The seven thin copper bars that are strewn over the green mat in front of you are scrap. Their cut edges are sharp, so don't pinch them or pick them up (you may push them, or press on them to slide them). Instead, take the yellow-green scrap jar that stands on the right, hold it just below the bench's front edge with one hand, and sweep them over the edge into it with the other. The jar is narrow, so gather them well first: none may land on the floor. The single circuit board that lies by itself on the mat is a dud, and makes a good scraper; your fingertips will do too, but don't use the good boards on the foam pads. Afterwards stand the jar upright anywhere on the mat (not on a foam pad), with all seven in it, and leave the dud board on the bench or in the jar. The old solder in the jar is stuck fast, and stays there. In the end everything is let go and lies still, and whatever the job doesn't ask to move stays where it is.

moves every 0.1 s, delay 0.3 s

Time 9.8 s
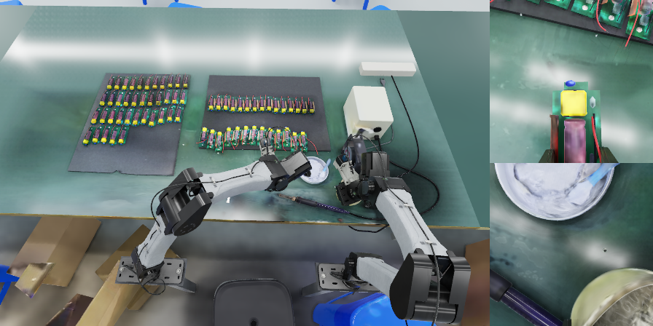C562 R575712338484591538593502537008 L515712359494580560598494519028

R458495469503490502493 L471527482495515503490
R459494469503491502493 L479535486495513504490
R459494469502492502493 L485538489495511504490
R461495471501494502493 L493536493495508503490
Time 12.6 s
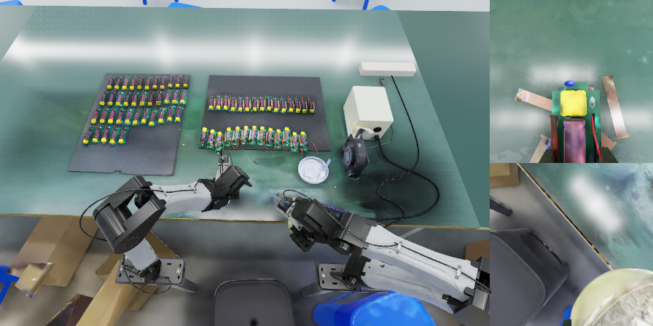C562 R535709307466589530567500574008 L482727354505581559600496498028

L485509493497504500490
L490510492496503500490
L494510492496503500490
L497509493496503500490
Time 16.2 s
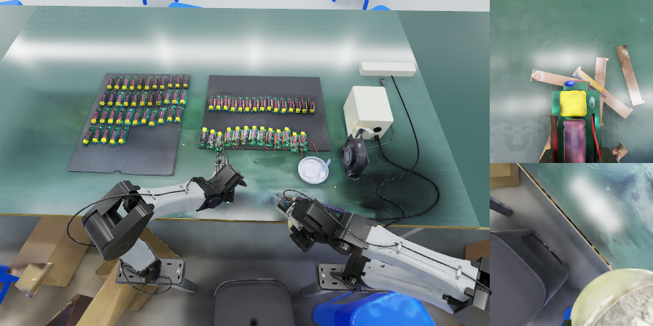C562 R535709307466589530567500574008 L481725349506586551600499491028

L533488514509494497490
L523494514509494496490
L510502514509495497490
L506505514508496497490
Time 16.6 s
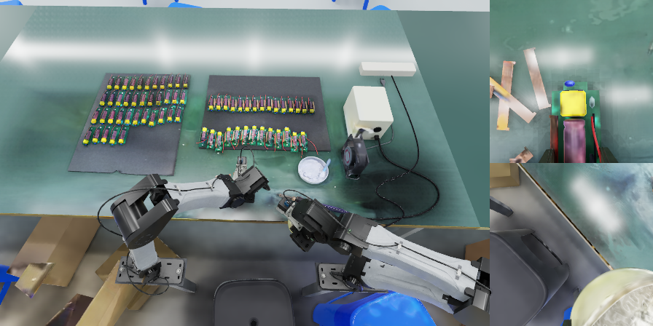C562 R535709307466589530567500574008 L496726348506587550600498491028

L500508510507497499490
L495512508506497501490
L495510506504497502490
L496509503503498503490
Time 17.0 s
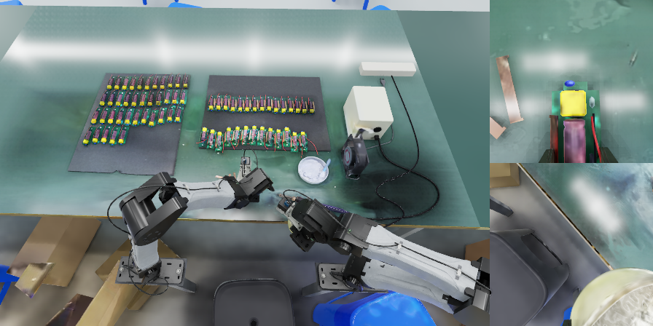C562 R535709307466589530567500574008 L500728350509585552600494492028

L496509503502498504490
L496509503502498504490
L496509503502498504490
L496509503502498504490
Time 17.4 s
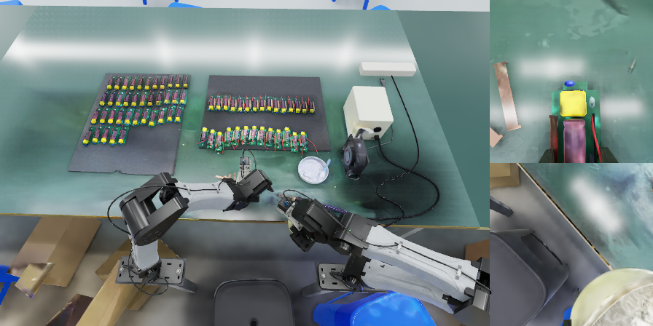C562 R535709307466589530567500574008 L500728351510583555599493493028

L496509503502498504490
L496509503502498504490
L491509503502498504490
L487508503502498504490
L483508503502498504490
L479508504501498504490
L475508504501497505490
L473508504501498506490
L473508504501498505490
L473508504501498505490
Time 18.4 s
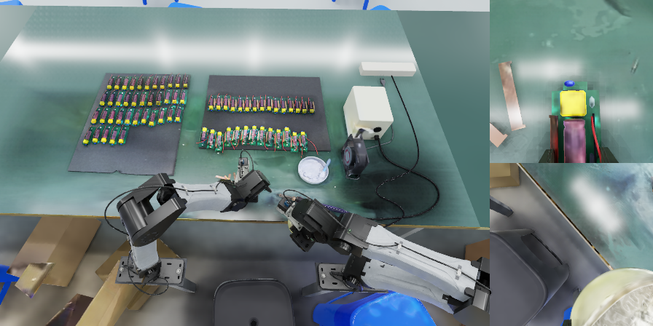C562 R535709307466589530567500574008 L499728351512582556599491493028

L473508504500497506490
L474508504500497506490
L474508504500498506490
L473507504501498505490
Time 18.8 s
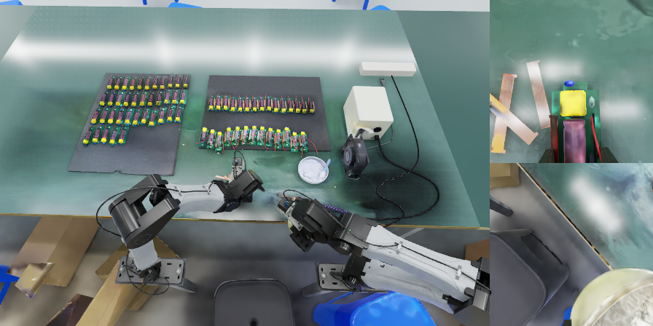C562 R535709307466589530567500574008 L494728351512582556599491493028

L473507503501498505490
L473508503500497506490
L474508503500497506490
L474507503500497505490
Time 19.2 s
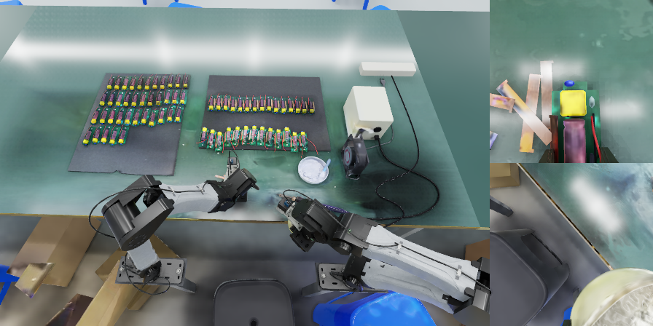C562 R535709307466589530567500574008 L490728351512582556599491493028

L472507503500497505490
L473508503500498505490
L474508503500498505490
L474508502500498506490
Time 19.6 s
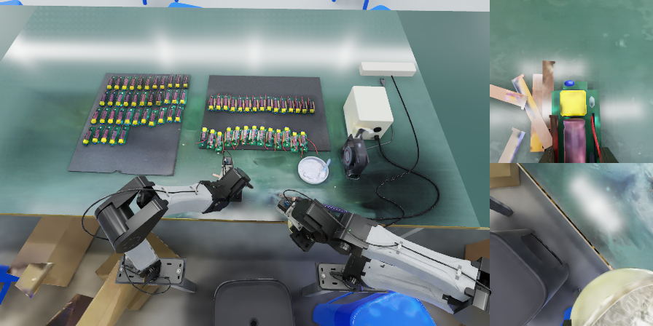C562 R535709307466589530567500574008 L485728352511582556599491493028

L474508502500497506490
L474508502500497506490
L478508502501497506490
L481508501500497506490
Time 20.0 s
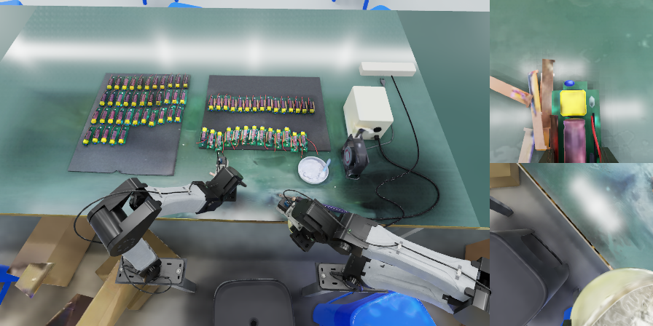C562 R535709307466589530567500574008 L481728352512582556599491492028

L484508501500497506490
L484507502500497506490
L484507502500497506490
L484507502500497506490
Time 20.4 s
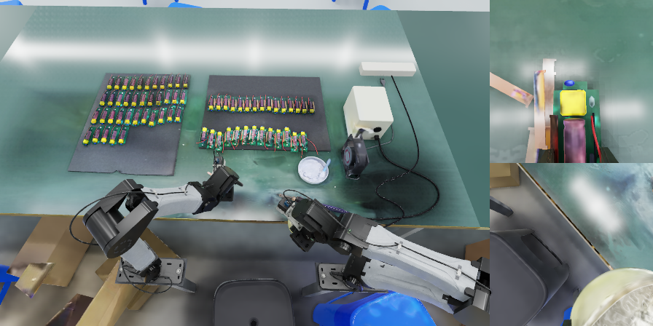C562 R535709307466589530567500574008 L479728352512582556599491492028

L485507502501497505490
L485507502501496505490
L484508501500496506490
L485507501500496506490
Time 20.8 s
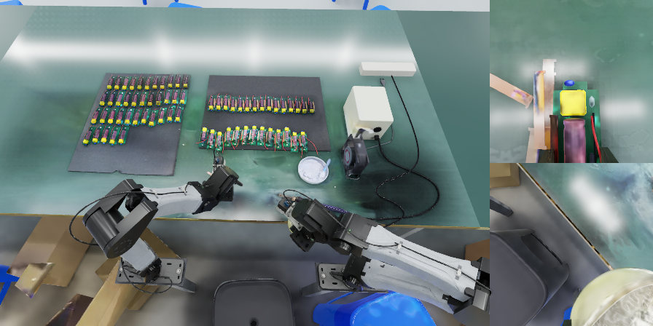C562 R535709307466589530567500574008 L479728352512582556599491492028

L485507502500496506490
R495501499500499500493 L493504502501496505490
R489502499501498499493 L500502501501496505490
R476506497501496499493 L507498501501496505490
R466510495501494497493 L513495502501496505490
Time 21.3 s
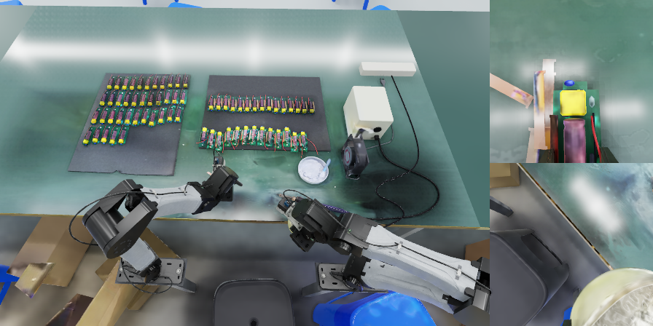C562 R535709307466589530567500574008 L479728352513582556599491491028

R458514494502493497493 L515485503502497502490
R454515495503493496493 L517475505503497500490
R453515495503493496493 L515469510504506498490
R453515495503493496493 L514464517506515496490
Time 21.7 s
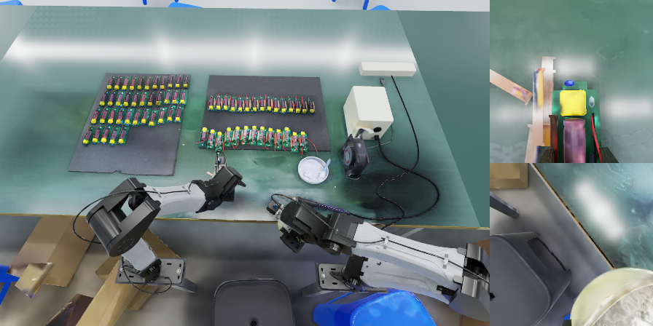C562 R525710306463588528561500580008 L479728351507583555600497493028

R452515495504493496493 L510459526507529496490
R451516495504492496493 L504457532508538496490
R451517495504492496493 L500466536508547498490
R452517494504491496493 L500475536508553499490
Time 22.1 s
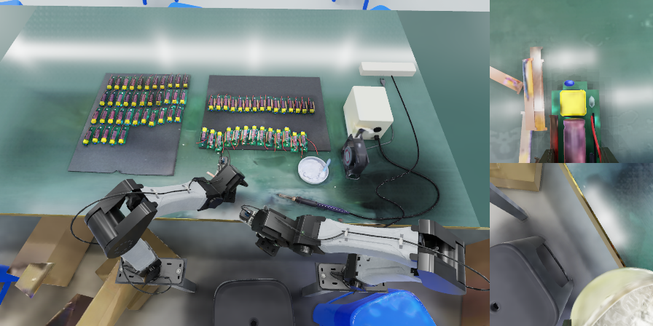C562 R507714304461588526551497586008 L480726350509586550599498485028

R452517493505489496493 L501478537509556498490
R451518493505489496493 L505478540510558497490
R457522494505489495493 L504482538510559497490
R463527494506489495493 L503482539511559496490
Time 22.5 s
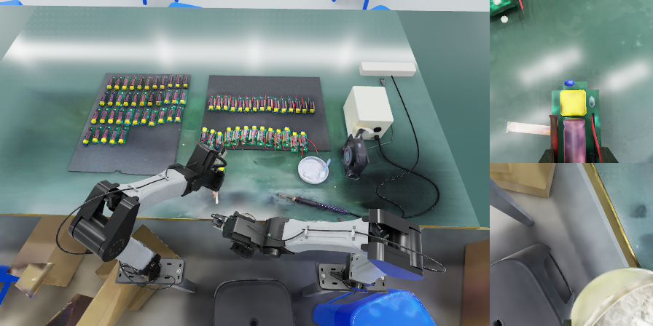C562 R489719303460588524543495590008 L474721360529586542586496449028

R475535495506492496493 L504485537513556495490
R483541496506494495493 L504489537515552493490
R493547497506495494493 L505496531515547494490
R499555497505496493493 L504501529514542494490
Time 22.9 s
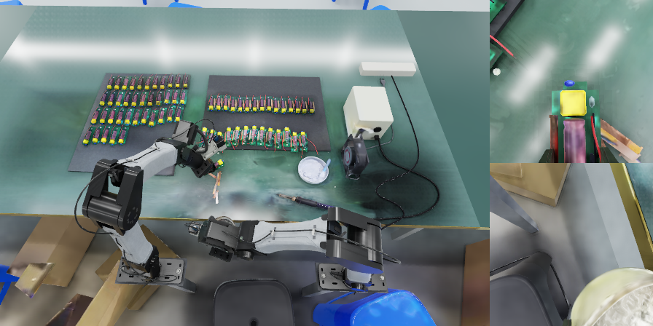C562 R473724301458588523532491594008 L469721368547587517549490414028

R508566496503496490492 L505505522514531495490
R514576493500496488492 L505509518513522495490
R520582495498497486492 L506511510510513497490
R526587498497498484491 L506512509508507497490
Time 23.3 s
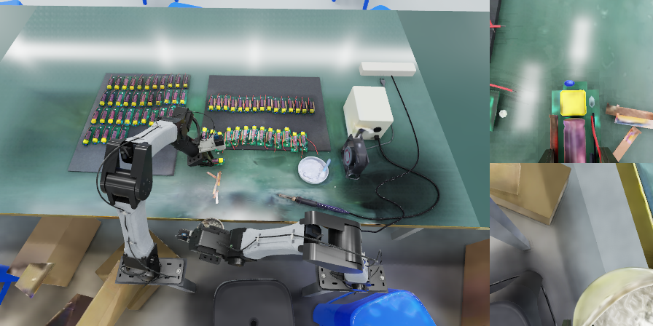C562 R464729302451582530528483594009 L469723374554584497507491401028

R529573508502500483493 L506512507506503498490
R516538513509500490493 L506515501503502499490
R506515521514500494493 L505511500
R505510527518501493493 L502510498
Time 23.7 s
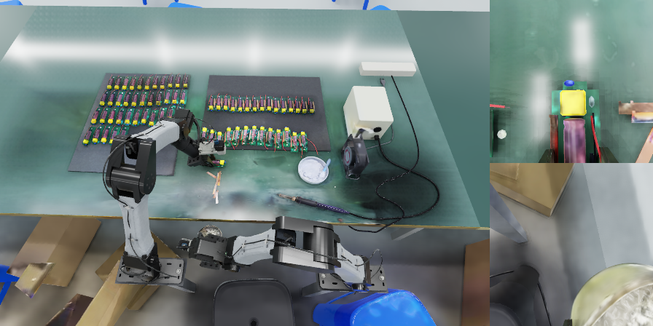C562 R464749300457586528522481595007 L469728375556583495493499400028

R505510531520502492493 L500509494
R506509534521502492493 L500509490
R507508532519502492493 L499508485
R509508528517502492493 L499508482498499502490
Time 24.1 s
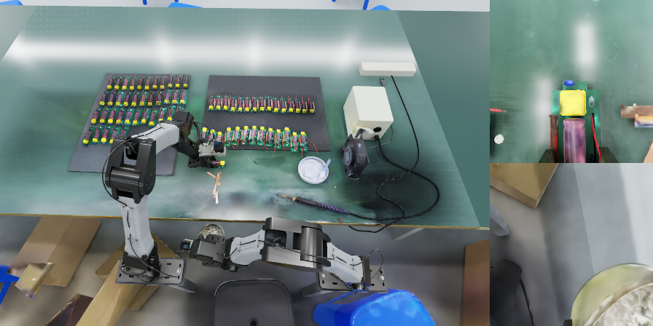C562 R464753304459584536520470593007 L470729375558581497493501400028

R509508520513502493493 L499508481498499502490
R510508513509502494493 L498507482498499503490
R510508508506502495493 L498507482498499504490
R510508506504503496493 L498507483498499504490
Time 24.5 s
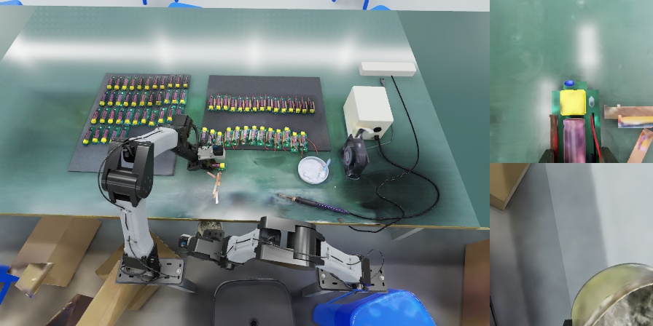C562 R462753312462579548519455588007 L470729372560580499493503400028

R509509506504503496493 L498507484499499505490
R509509506503503496493 L498507484499499505490
R509508504503502497493 L498507484499499505490
R506505503502501498493 L498507484500499505490
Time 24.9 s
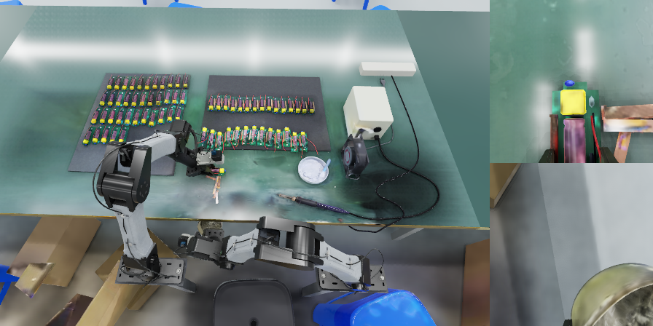C562 R463753313463577551518452586007 L469729366561579498494502400028

R505503502 L498507485500499506490
R504503500 L498507484500499506490
R504503500 L498507485500499506490
R504503499 L497507486500499506490
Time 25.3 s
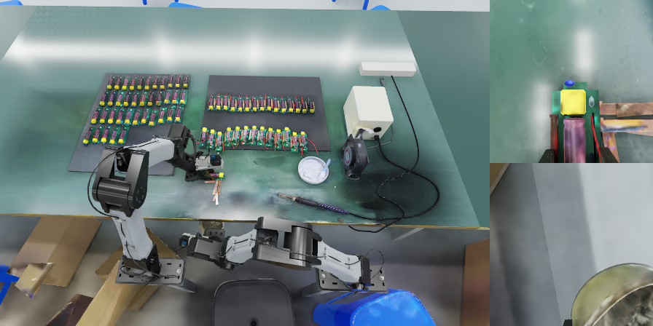C562 R464755315465577554518449584007 L469729362561579498494502400028

R504503499 L498507491500499506490
R504503499 L498507495500499506490
R503502499 L498507498500500506490
R502501499 L498507499500500506490
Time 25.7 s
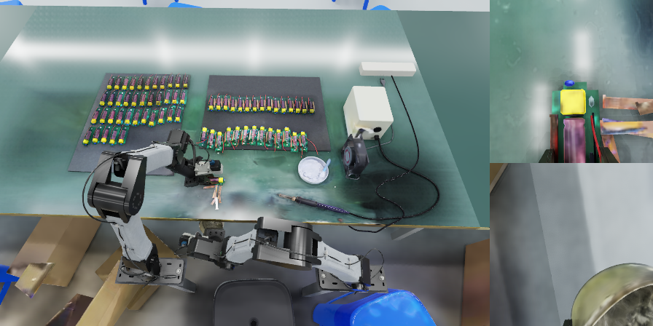C562 R464755315465576554518449584007 L469729357561579498495501400028

L498507499501500506490
L499507500501500506490
L499506499500500505490
L499506499501500505490
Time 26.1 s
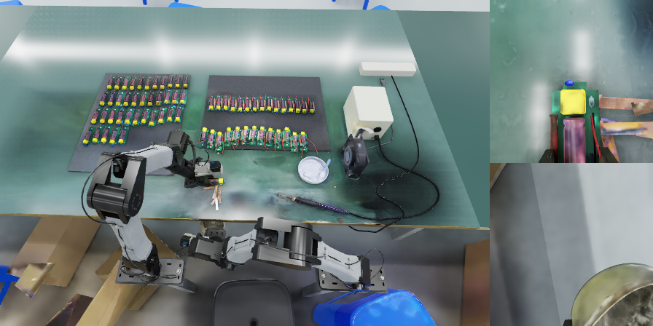C562 R465755315466577554518449584007 L469729357561579498496501400028

L498506499501500505490
L498506499501500505490
L498506499500501505490
L498506499500501505490
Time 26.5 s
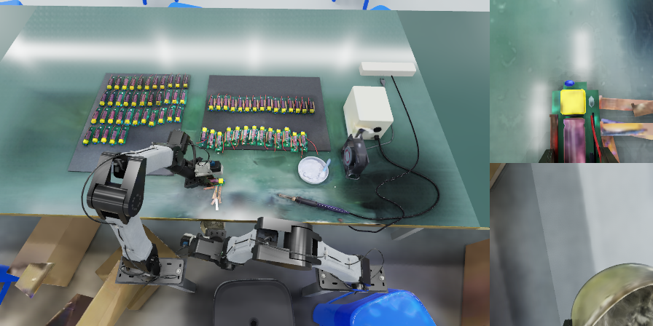C562 R465755315466577554518449584007 L469729356561579498496501400028

R502500499 L498506497501501505490
R504500498 L498506496501500505490
R503499498 L498506490500500505490
R499496499 L497507487500500505490
R496494499 L497507485500501505490
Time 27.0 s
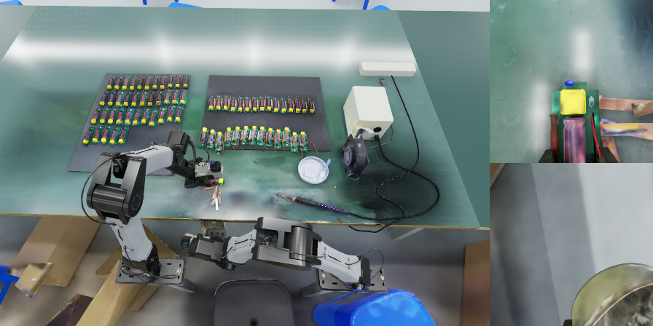C562 R466756315467577554518449584007 L469729356561579498496501400028

R496494499 L497507484500500505490
R496494499 L496507484500500505490
R496494499 L496507483499500505490
R496494499 L496508483499500505490
